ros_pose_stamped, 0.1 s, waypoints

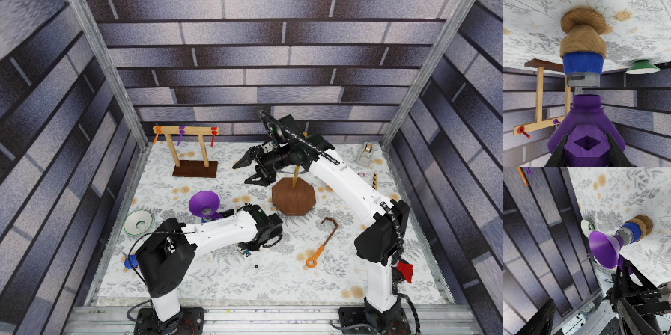R 344 87 290, 2 83 -56, -29 -53 -80, 61. L 267 169 150, 61 62 -50, -71 71 0, 34. Camera -120 59 893, 63 0 -78, 0 -100 0
right_pose: {position: {x: 0.3438, y: 0.0872, z: 0.2895}, orientation: {x: -0.872, y: 0.134, z: 0.061, w: 0.467}}
right_gripper: {position: 0.0611}
left_pose: {position: {x: 0.2668, y: 0.1690, z: 0.1498}, orientation: {x: -0.331, y: 0.799, z: 0.193, w: 0.463}}
left_gripper: {position: 0.0337}

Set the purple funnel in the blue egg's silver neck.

right_pose: {position: {x: 0.3430, y: 0.0866, z: 0.2889}, orientation: {x: -0.872, y: 0.134, z: 0.058, w: 0.468}}
right_gripper: {position: 0.0608}
left_pose: {position: {x: 0.2693, y: 0.1662, z: 0.1427}, orientation: {x: -0.330, y: 0.800, z: 0.187, w: 0.465}}
left_gripper: {position: 0.0000}
